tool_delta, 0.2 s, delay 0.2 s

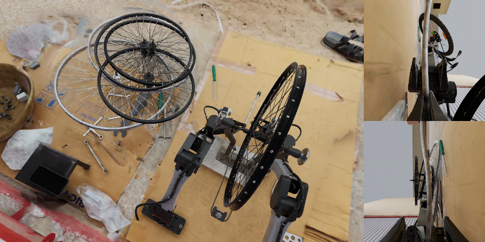R 369 936 423, -57 0 82, -1 100 -1, 51. L 310 941 397, 99 5 13, 5 -100 3, 9. Camera 1040, 0 91 41, 100 0 0

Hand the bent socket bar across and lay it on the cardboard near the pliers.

R499508517499503502501 L504495504499501502491
